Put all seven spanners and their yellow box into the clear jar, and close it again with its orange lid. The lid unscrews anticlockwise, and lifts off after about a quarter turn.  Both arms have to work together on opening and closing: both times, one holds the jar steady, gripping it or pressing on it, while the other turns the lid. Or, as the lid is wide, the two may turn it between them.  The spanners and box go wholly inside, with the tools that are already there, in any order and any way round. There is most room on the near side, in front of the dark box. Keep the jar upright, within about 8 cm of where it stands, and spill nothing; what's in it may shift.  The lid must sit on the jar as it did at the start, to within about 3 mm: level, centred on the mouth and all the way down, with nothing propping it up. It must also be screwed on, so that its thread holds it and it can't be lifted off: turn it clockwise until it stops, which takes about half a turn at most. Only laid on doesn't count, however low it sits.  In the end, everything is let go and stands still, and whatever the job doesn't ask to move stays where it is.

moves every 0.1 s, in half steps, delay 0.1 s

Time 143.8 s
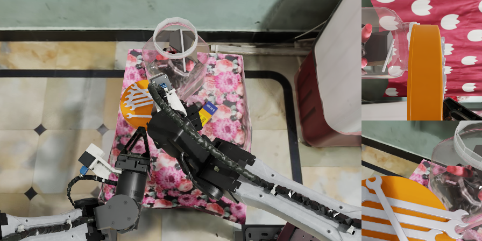C572 R483662313464553577591500542026 L474666298515503599502400503019

hold
hold
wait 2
R502502499500502500475
R502502499500502500475
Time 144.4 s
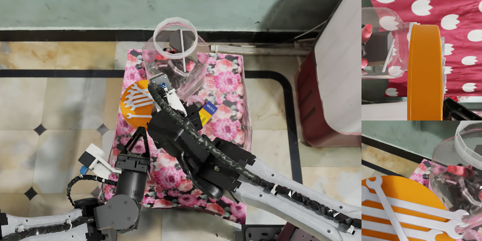C572 R483662313464553577591500542015 L474666298515503599503400503019

R502502499500502500487
R502502499500502500487
R502502499500502500487
hold
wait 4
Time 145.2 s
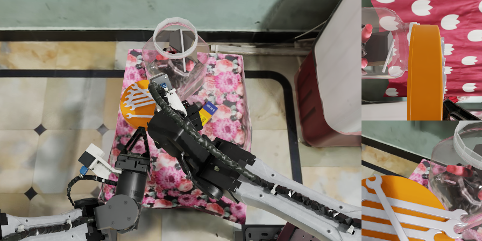C572 R484662313465553577591500541015 L474666298515503599503400503019

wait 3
R500496500
R500492500
R500480500
R500468500
R499440498500492493490
